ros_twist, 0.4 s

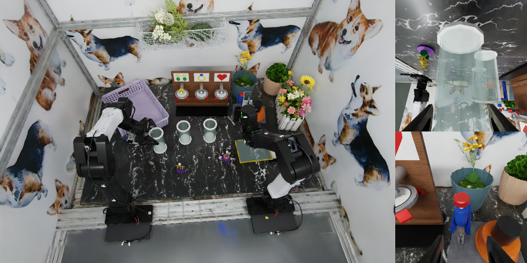R 440 -242 156, 95 -7 -31, -7 -100 1, 50. L 302 175 142, -6 -68 -73, 100 -3 -5, 63. Camera -197 1 977, 52 -1 -85, -6 -100 -2

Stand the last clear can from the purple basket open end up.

right_twist: {linear: {x: 0.002, y: -0.001, z: 0.000}, angular: {x: 0.00, y: -0.01, z: -0.01}}
right_gripper: {position: 0.050}
left_twist: {linear: {x: -0.001, y: -0.002, z: -0.070}, angular: {x: -0.01, y: 0.02, z: 0.04}}
left_gripper: {position: 0.044}
